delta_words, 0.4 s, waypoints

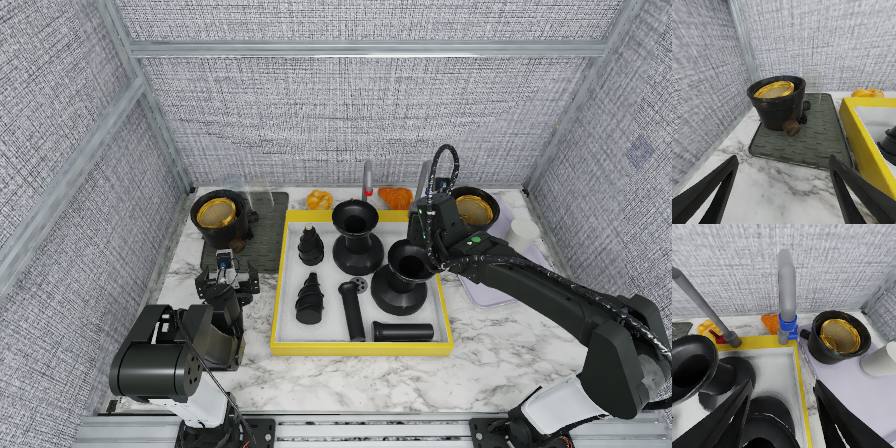R 218 638 548, 8 51 85, 100 -1 -9, 65. L -269 749 483, -24 18 95, 97 12 22, 93. Camera 862, 0 77 64, 100 0 0

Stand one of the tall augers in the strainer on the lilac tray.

R left 152 down 5 near 33 ccw 2 tipright 2 close 1 L right 0
